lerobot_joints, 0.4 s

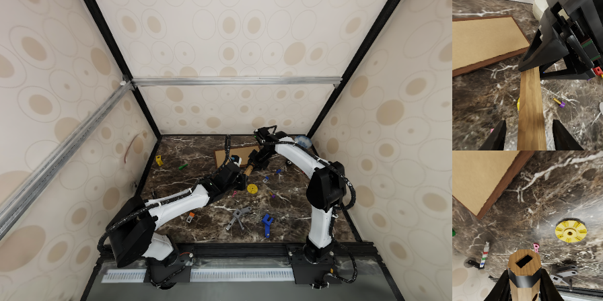R joints 24 117 103 -66 -21 60, 368 -70 137, 0 41 -91, -56 -76 -34, 28. L joints -49 88 54 -4 -4 -31, 297 -16 162, 57 -55 -61, -40 -83 38, 50. Camera -55 64 799, 63 -1 -77, -1 -100 0
{"right_j1.pos": 24.5, "right_j2.pos": 116.9, "right_j3.pos": 103.4, "right_j4.pos": -66.2, "right_j5.pos": -21.1, "right_j6.pos": 59.6, "right_grip.pos": 29, "left_j1.pos": -48.8, "left_j2.pos": 87.7, "left_j3.pos": 53.7, "left_j4.pos": -4.2, "left_j5.pos": -3.8, "left_j6.pos": -31.3, "left_grip.pos": 53}

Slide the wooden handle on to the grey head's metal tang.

{"right_j1.pos": 24.5, "right_j2.pos": 116.9, "right_j3.pos": 103.4, "right_j4.pos": -66.2, "right_j5.pos": -21.1, "right_j6.pos": 59.5, "right_grip.pos": 0, "left_j1.pos": -48.7, "left_j2.pos": 92.0, "left_j3.pos": 55.2, "left_j4.pos": -0.9, "left_j5.pos": -3.6, "left_j6.pos": -32.1, "left_grip.pos": 52}
